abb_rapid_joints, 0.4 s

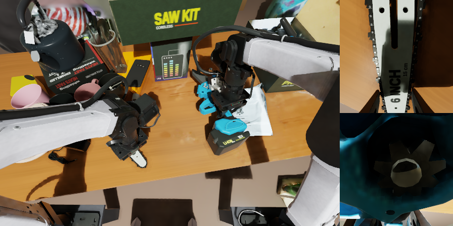R joints 18 120 97 -78 2 -3, 335 -190 76, -18 -8 -98, 37 -93 1, 40. L joints -40 102 60 -53 -4 -84, 219 133 23, -1 11 -99, 69 -72 -8, 42. Camera 62 -3 556, 49 1 -87, 1 -100 -1
T_ROB_R: MoveAbsJ [18.3,120.2,96.9,-78.5,1.8,-3.0], vmax, fine, tool0;
T_ROB_R: g_MoveTo 40.0;
T_ROB_L: MoveAbsJ [-40.2,101.8,59.5,-52.5,-4.3,-83.5], vmax, fine, tool0;
T_ROB_L: g_MoveTo 42.1;

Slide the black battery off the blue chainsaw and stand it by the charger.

T_ROB_R: MoveAbsJ [18.3,116.9,101.8,-81.4,1.1,-3.2], vmax, fine, tool0;
T_ROB_R: g_MoveTo 0.0;
T_ROB_L: MoveAbsJ [-40.1,98.6,63.7,-55.7,-4.4,-83.4], vmax, fine, tool0;
T_ROB_L: g_MoveTo 0.0;
